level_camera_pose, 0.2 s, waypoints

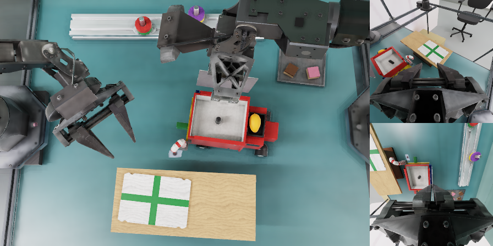R 47 598 233, -9 100 1, 14 0 99, 2. L -147 621 102, 52 50 -69, -80 0 -60, 45. Camera 796, -4 97 23, 100 4 0
R512649308491600501514500599002 L463655275552550431420500440045

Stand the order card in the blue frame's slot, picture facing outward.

R512650307491600501514500599000 L463655275552550431420500440046
